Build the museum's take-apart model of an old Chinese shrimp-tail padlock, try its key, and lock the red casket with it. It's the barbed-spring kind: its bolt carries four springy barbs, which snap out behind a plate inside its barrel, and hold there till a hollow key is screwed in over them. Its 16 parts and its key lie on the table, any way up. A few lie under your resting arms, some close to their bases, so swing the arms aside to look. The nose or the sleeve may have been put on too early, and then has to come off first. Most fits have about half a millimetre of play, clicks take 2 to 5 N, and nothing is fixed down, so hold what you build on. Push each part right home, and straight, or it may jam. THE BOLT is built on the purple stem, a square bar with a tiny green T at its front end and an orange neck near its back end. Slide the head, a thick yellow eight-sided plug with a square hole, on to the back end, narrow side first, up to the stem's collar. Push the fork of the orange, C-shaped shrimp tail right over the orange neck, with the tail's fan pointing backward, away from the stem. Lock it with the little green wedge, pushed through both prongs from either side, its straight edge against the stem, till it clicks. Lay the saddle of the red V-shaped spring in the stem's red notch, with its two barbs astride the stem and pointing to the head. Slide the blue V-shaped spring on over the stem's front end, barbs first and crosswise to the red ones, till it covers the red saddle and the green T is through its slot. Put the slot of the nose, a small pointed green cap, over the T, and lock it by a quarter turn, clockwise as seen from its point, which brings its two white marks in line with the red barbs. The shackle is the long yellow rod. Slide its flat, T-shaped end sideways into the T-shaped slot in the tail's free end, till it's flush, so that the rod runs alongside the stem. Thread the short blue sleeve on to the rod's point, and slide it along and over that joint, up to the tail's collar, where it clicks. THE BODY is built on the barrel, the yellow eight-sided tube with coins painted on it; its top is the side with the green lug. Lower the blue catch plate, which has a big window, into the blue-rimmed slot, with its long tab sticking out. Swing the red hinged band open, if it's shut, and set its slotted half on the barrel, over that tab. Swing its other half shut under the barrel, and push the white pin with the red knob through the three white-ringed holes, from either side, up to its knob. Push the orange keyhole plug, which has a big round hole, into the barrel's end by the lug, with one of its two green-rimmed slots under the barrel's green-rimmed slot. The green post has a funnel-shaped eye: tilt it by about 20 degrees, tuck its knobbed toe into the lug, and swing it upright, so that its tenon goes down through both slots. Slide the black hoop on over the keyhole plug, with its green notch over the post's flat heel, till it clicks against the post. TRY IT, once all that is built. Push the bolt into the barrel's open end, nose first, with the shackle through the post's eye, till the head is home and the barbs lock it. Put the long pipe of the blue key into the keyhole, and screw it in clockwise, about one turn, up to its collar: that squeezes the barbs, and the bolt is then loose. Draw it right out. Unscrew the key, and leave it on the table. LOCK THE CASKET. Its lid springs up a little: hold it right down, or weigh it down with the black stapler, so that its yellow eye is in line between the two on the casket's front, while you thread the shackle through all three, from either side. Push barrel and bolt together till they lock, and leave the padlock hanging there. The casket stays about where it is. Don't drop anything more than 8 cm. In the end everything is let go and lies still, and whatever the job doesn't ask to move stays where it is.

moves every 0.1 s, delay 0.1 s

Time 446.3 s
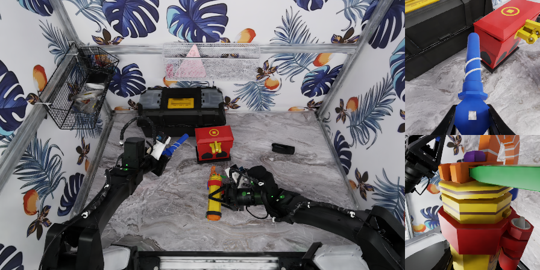C551 R507687331410541515542591503041 L464680373540558571584508446036

R531507530491529498490 L507433466507477488490
R531506530492529499490 L509440456505482482490
R532506529493529500490 L513446448504487477490
R534506527493528500490 L522469441498498475490
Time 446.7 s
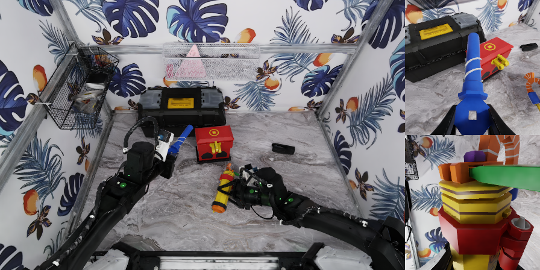C551 R515687338417544534542590486041 L473660360539547579590500456036

R534505526494528501490 L530487438494507475490
R533504524495527501490 L532519443487513481490
R532505522495525502490 L533543449481517487490
R532505521495524502490 L528553454479518492490
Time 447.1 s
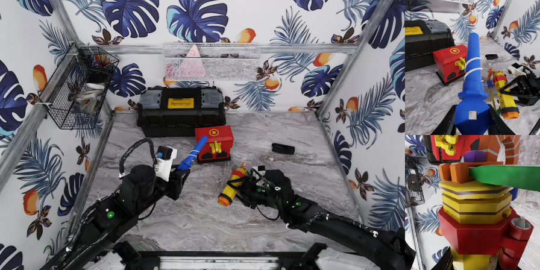C551 R523687343425544549535590473041 L484656340559538571581477445036

R532505520496524502490 L527553454479520494490
R529504517497521502490 L524545454481519494490
R526504514498518501490 L522536456484518493490
R524503513498516501490 L519527467488514494490
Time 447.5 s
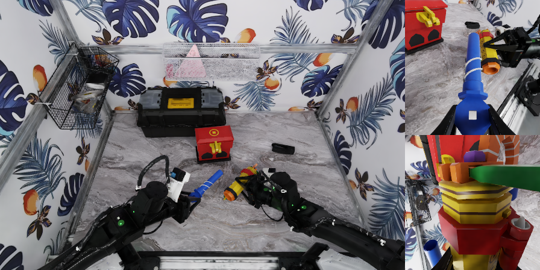C551 R531688346434544560527589465041 L493676325572552546568461438036

R524504512498516501490 L518524477491511496490
R519504511499513501490 L514512489495507496490
R514500511501511501490 L510505491498506497490
R509495512502508501490 L506500492499505497490
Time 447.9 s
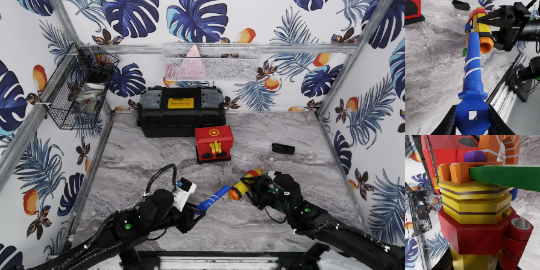C551 R535690346439547564525588459041 L496684319576554536563453438036

R507492512503507502490 L504499492499505497490
R506492512503507502490 L504500491499505498490
R506492512503507502490 L504500491500505498490
R506492512503506502490 L504500491500505499490
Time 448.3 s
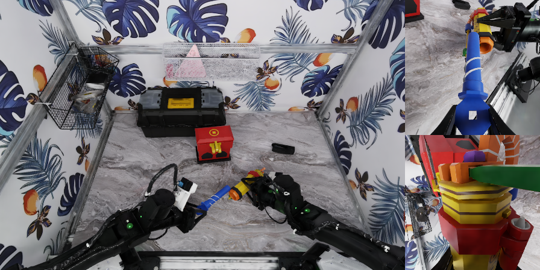C551 R536691346440547564524588458041 L497684320576554535563452438036

R505492511503506501490 L503499492500505499490
R504492510504505501490 L503499493499505499490
R499493505503502501490 L501499497
R496498500 L496500506502497501490
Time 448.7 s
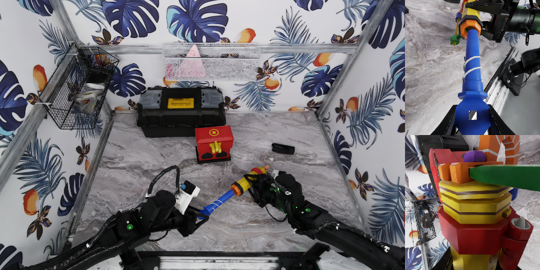C551 R538689350444544570520589460041 L499684315580553527556449434035

R496502497498497499490 L495500510503495502490
R496503496498497499490 L495501510503494502490
R496503496498497499490 L496501509502495502490
R497504495498497499490 L496501507501496501490
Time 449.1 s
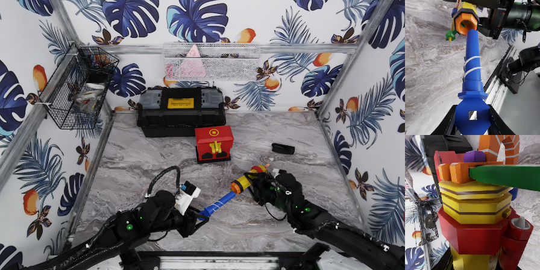C551 R538688351445543571519590461041 L499684315580553527555450434035

R498504496498498499490 L498500505501497501490
R499504497 L498500504
R500503498 L499499502
R500502499
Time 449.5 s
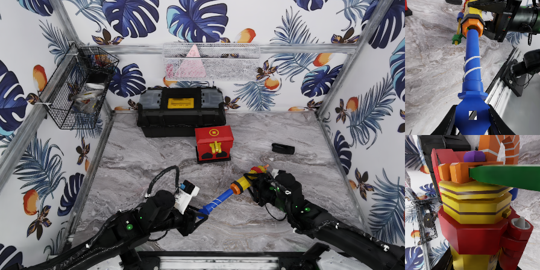C551 R538688350444544570520589460041 L498684317579554530558451435035

R500501499
hold
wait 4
L502499502499501500490
L503500503498502500490
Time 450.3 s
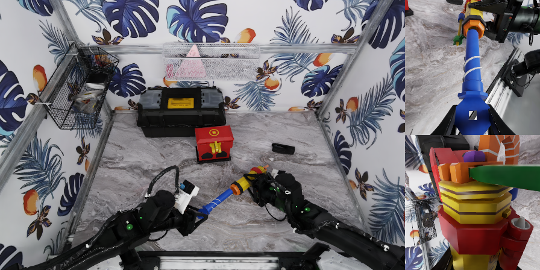C551 R538689350444544570520589459041 L498684317579554530558451435035

L504500504497503500490
L507498503496505499490
L507494500498505498490
L507491498499505497490
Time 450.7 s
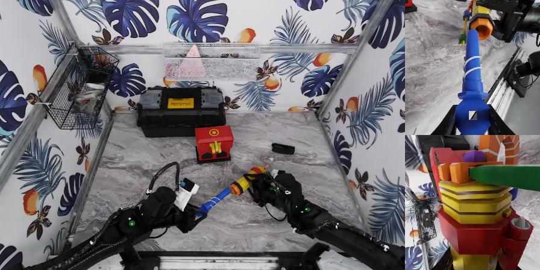C551 R538689350444544570520589459041 L498687319577557529560450437035

L506490496501505497490
L506490497501504497490
L505491498501503497490
L505492499501503498490
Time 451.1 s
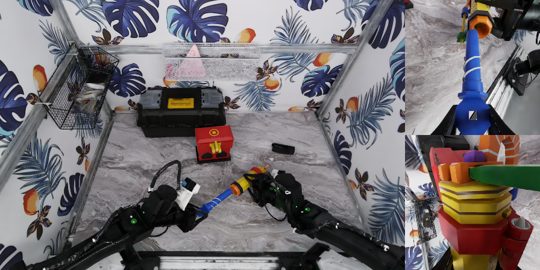C551 R538689350444544570520589459041 L498686319578557527559450437035

L504493499
L503495500
hold
hold
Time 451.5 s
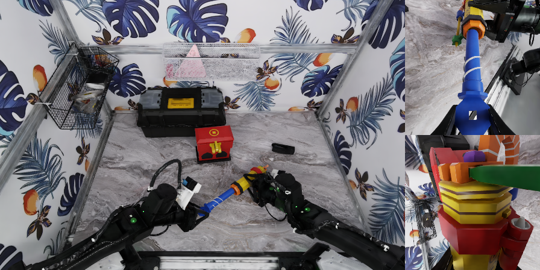C551 R538689350443544569520589459041 L499684318579556525556449435035

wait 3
L501500500
L502500500500499499490
L503500501
L503500501500500498490
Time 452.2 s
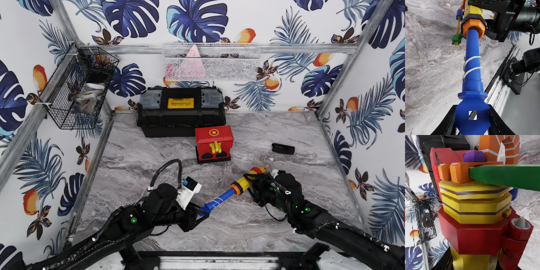C551 R538689350444544570520589459041 L499684318579555525556449435035

L503501501
L504502500
L505503500
L506503501
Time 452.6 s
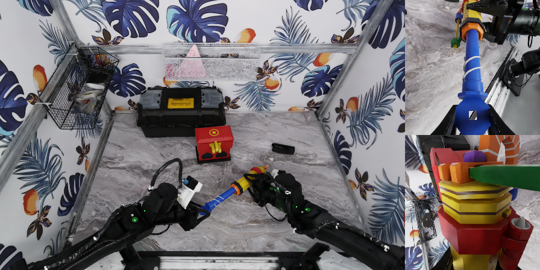C551 R538689350444544570520589459041 L500684319580554526556449434035

L506502502
L506501503
L507500503
L508499503
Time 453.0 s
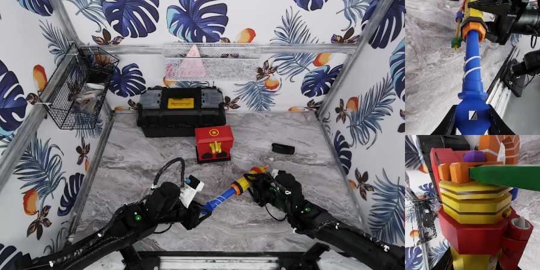C551 R538689350444544570520589459041 L502685320580555525556449434035

L508499503
L507498504
L507498504
L507498504
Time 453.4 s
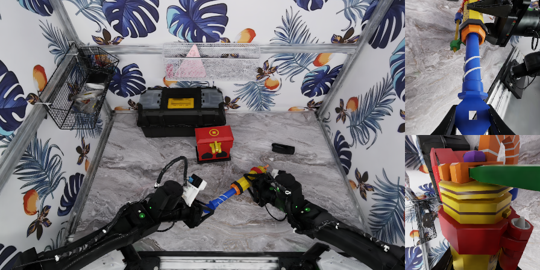C551 R538689350444544570520589460041 L504685321580555525555449434035

L507499504
L508499504
L508499504
L508498504
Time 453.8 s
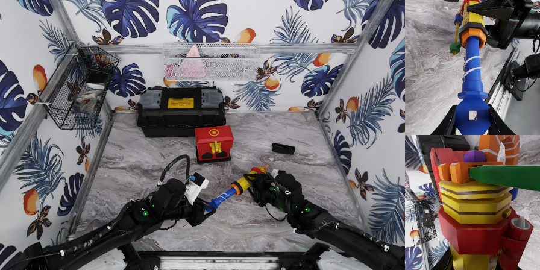C551 R538689350444544570520589459041 L505686323580555525555449434035

L507498504
L507498504
L507499504
L508499505
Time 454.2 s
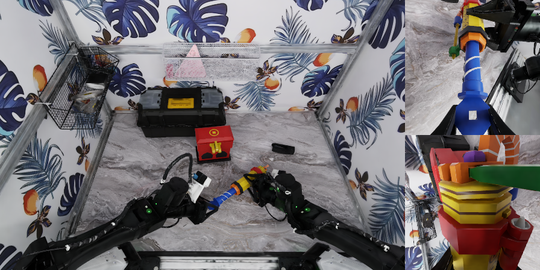C551 R538689350444544570520589459041 L507686324580555524555449434035

L506498503
L504498502
L502498500
L502499500
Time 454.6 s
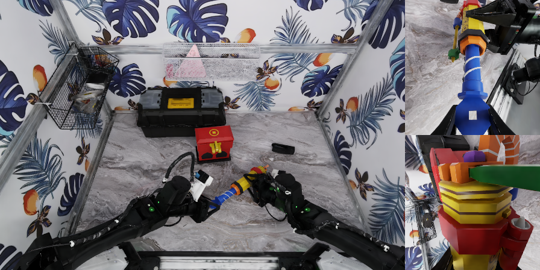C551 R538689350444544570520589459041 L508686325580555524555449434035

hold
hold
hold
hold
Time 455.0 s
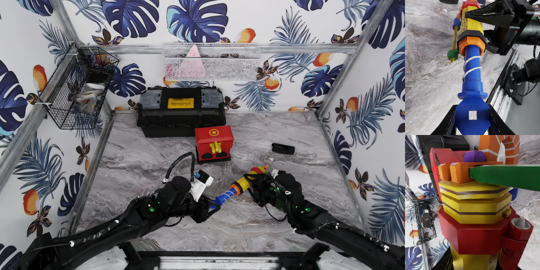C551 R538689350444544570520589459041 L509685325580554525555448434035

hold
hold
hold
hold
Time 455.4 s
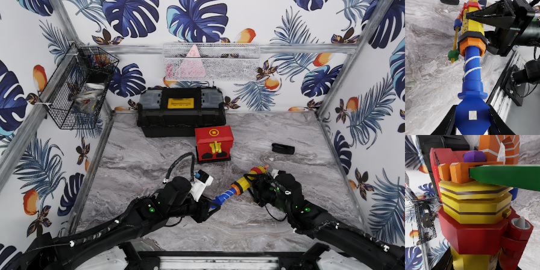C551 R538689350444544570520589459041 L509685325580554526556448435035

hold
L502501502
L504501503
L507500505
L508498506
L508499506
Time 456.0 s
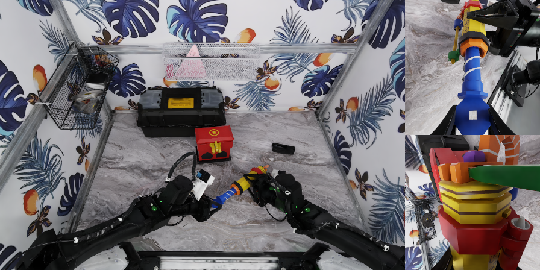C551 R538689350444545570520589459041 L510686326580555525556448435035

L508499506
L508498506
L508498506
R498498500 L508498506
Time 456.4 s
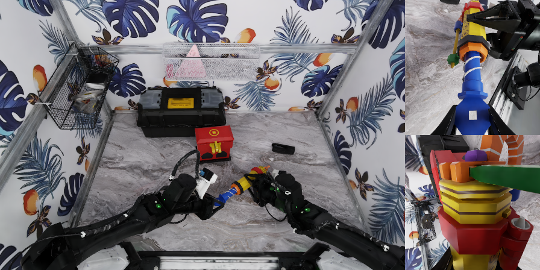C551 R538689350445545571520589459041 L512687327580555525556448435035

R497498499 L509498507
R496498498500497501490 L509498507
R498498500 L508499507
R500498501 L506499505
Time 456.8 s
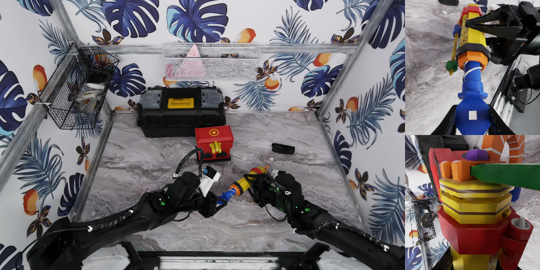C551 R538689349444545569520589459041 L515687329580555525556448435035

R501498502 L505499505
R501498502 L503499503
R501498502 L502499502
R501499502 L501499501
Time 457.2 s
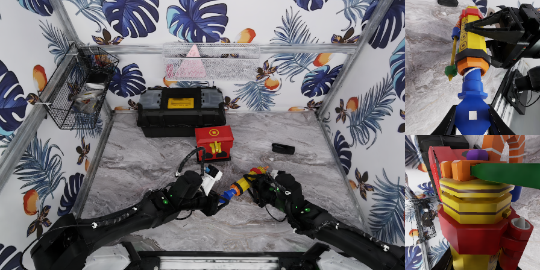C551 R537689349443545569520589459041 L517687330580555525555448435035

R501498502 L501499501
R501498502 L501499501
R501499502 L501499501
R501499501
R501499501
R501499501
R501499501
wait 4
R500500500495500496490 L500500501510501507490
R500502499490499492490 L501501502519502515490
R501504498485499489490 L500502503527503521490
R502510496481498487490 L498506502530504526490
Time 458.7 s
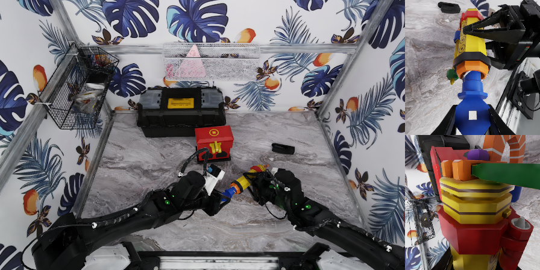C551 R537687350445548568524587457041 L518685332577556532559459431035

R502515493479498486490 L497510500530505528490
R502516491477498486490 L498510500531506529490
R501514490478498487490 L498509500531507529490
R502513491478498487490 L499506501532507529490
